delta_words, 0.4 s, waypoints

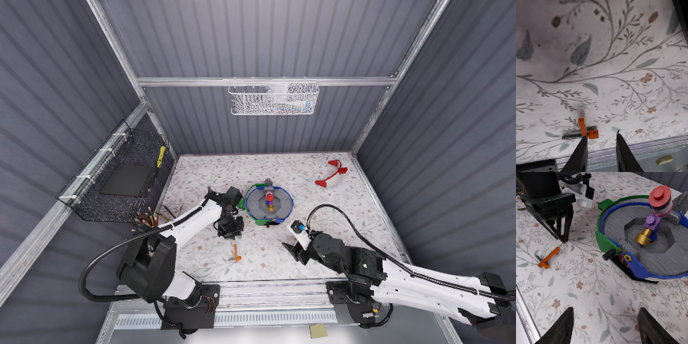R 112 642 217, -64 54 55, 66 0 75, 59. L -93 730 253, 24 96 -14, 96 -22 16, 24. Camera 792, -1 77 64, 100 1 0

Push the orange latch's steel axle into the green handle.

R right 0 open 1 L left 14 up 1 near 34 tipnear 10 cw 5 tipleft 6 close 1
